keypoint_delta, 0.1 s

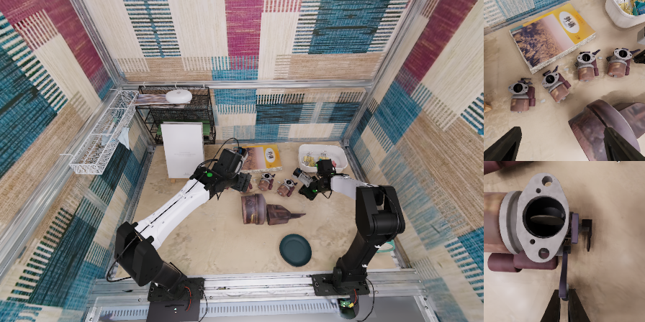R 278 869 509, -38 87 33, 65 0 76, 6. L -21 667 458, 30 75 58, 89 0 -46, 79. Camera 895, -1 78 63, 100 1 0

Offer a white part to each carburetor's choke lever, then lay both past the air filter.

R497511499504501500496502490 L436512478492504506477502495
